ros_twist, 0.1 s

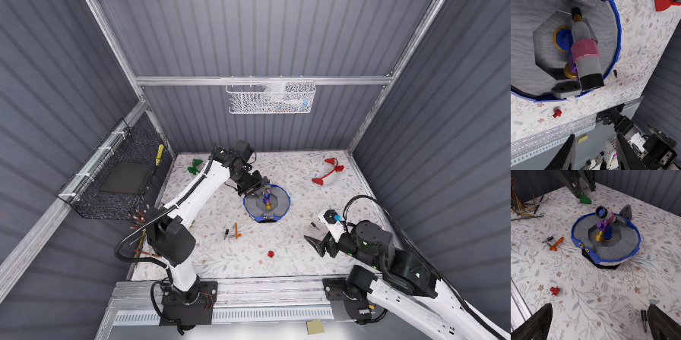R 157 -150 210, 63 61 -49, 70 -72 -1, 89. L 296 28 218, -5 -58 -81, 22 -80 56, 35. Camera -59 56 792, 64 -1 -77, -2 -100 -1

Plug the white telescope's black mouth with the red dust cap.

right_twist: {linear: {x: 0.000, y: 0.000, z: 0.000}, angular: {x: 0.00, y: 0.00, z: 0.00}}
right_gripper: {position: 0.090}
left_twist: {linear: {x: -0.095, y: -0.017, z: -0.005}, angular: {x: 0.15, y: -0.33, z: -0.64}}
left_gripper: {position: 0.027}
